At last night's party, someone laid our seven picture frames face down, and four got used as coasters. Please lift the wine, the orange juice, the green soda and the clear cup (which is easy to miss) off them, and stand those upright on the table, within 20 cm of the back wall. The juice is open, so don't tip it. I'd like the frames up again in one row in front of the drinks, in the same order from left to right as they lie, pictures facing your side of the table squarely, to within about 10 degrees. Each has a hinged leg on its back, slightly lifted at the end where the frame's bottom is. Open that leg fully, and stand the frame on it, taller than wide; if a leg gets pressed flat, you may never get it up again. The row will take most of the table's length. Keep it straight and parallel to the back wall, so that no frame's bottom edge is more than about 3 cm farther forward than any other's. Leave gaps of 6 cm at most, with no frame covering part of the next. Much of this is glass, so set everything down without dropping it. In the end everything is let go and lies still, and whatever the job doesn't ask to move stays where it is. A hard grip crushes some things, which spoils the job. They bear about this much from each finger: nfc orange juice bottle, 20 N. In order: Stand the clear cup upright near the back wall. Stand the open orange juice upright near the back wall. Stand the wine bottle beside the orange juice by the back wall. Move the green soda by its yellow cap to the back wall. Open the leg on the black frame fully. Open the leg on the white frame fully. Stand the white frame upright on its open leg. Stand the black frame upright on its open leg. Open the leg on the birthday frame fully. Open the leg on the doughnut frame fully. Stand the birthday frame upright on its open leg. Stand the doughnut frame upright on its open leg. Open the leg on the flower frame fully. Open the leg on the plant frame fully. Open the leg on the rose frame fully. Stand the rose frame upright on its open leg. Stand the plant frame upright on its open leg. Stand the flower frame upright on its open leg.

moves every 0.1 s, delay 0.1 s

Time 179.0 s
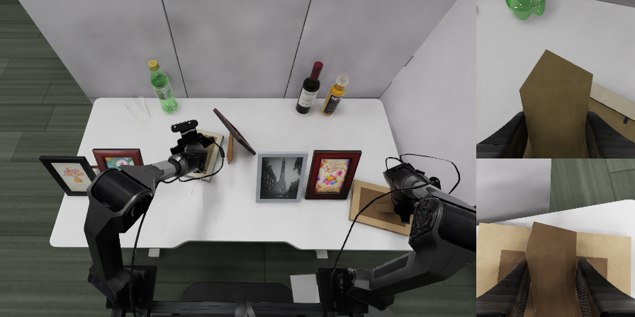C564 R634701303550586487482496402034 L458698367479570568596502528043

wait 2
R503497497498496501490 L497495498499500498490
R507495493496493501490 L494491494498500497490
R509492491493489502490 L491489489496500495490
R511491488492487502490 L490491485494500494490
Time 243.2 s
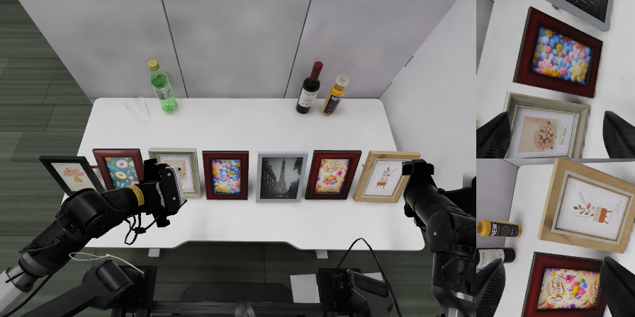C564 R601642307525569568522564427071 L464646304540579547516544412069

L495496492502498496500
L496498494502499497500
L498499497
L498500499
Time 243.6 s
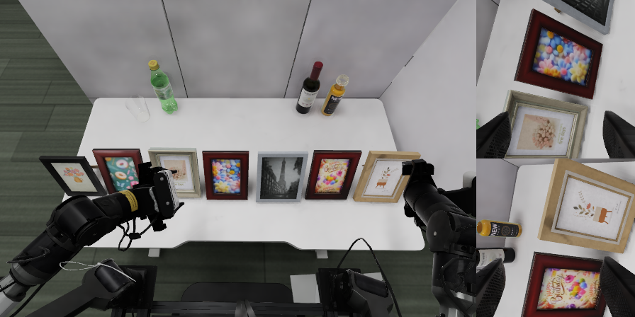C564 R601642307525569568522564427071 L462645302542577548519545413069

hold
hold
hold
hold
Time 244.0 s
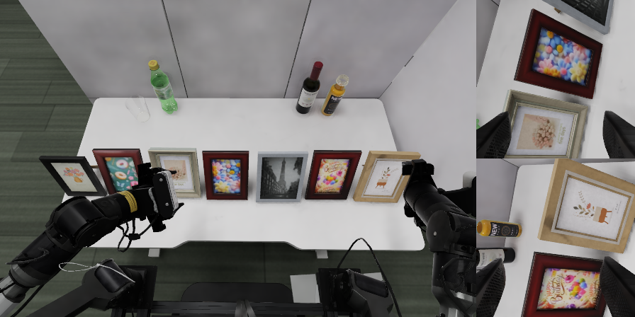C564 R601642307525569568522564427071 L462645302542576549519545413069

hold
hold
hold
hold
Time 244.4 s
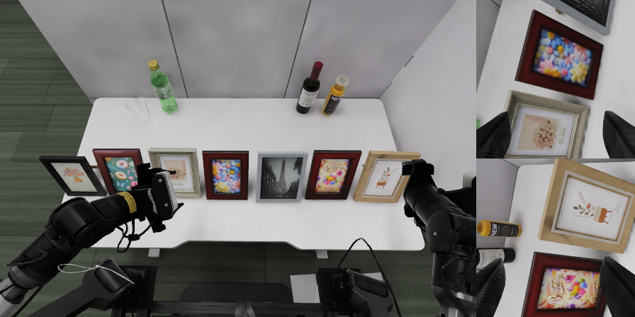C564 R601642307525569568522564427071 L462645302542576549519546413069

hold
hold
hold
hold
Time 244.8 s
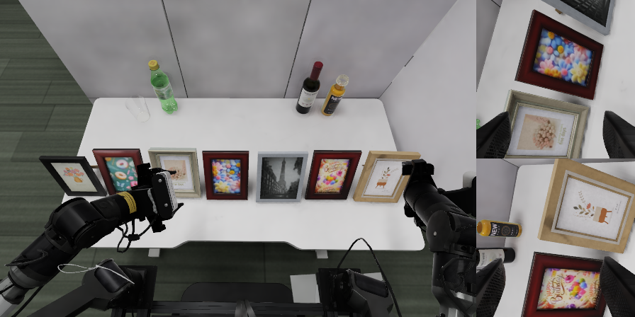C564 R601642307525569568522564427071 L462645302542576549519546413069

done
